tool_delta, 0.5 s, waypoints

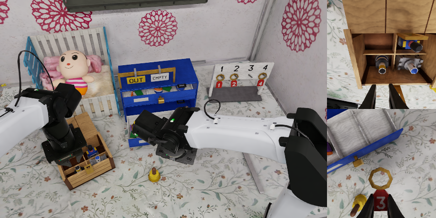R 46 642 396, 13 88 45, 95 2 -30, 21. L -259 643 364, 0 100 0, 85 0 52, 21. Camera 745, 0 76 66, 100 0 0

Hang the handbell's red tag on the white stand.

R671592542520540482488 L500500500500500500500
